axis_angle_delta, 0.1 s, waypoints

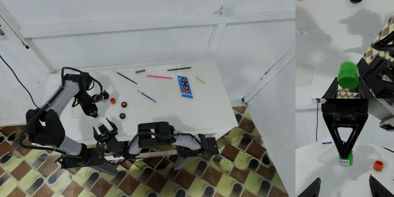R 155 206 96, 86 51 0, 51 -86 1, 75. L 208 239 123, -23 -12 -97, -84 -48 26, 29. Camera -180 -37 959, 48 -2 -88, -8 -100 -2

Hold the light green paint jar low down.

right position: 1.2 0.6 0.1; rotation: 0.25 0.83 -0.50 0.3; gripper: 7.6
left position: 0.0 0.1 0.0; rotation: -0.04 -0.08 1.00 0.2; gripper: 1.9
